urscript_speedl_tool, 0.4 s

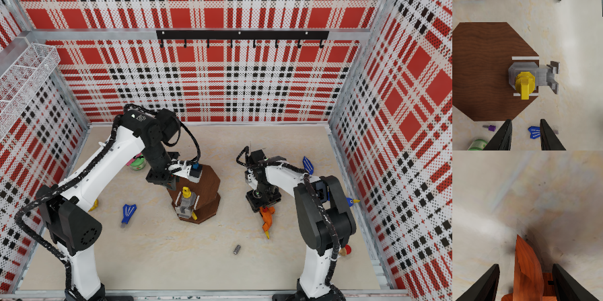R 131 849 440, 0 100 2, 90 -1 44, 57. L -152 666 419, 23 97 -7, -23 -1 -97, 28. Camera 876, 0 77 64, 100 -1 0

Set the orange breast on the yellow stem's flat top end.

speedl(in_tool([0.000, 0.001, -0.001, 0.00, 0.00, 0.00]), a=5) # right
rq_move(107) # right
speedl(in_tool([0.000, 0.000, 0.000, 0.00, 0.00, 0.00]), a=5) # left
rq_move(176) # left
